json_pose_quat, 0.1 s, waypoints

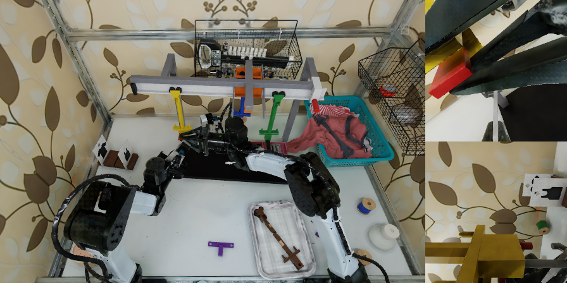R 433 162 220, 16 99 1, 1 1 -100, 16. L 436 188 148, 95 -26 -19, -32 -80 -51, 2. Camera -115 49 881, 62 2 -78, 0 -100 -2
{"right": {"position": [0.433, 0.162, 0.220], "rotation": [0.707, -0.703, 0.052, -0.058], "gripper": 0.016}, "left": {"position": [0.436, 0.188, 0.148], "rotation": [0.088, -0.708, 0.306, -0.630], "gripper": 0.002}}

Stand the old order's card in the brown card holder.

{"right": {"gripper": 0.006}, "left": {"position": [0.436, 0.198, 0.161], "rotation": [0.162, -0.677, 0.357, -0.623], "gripper": 0.000}}
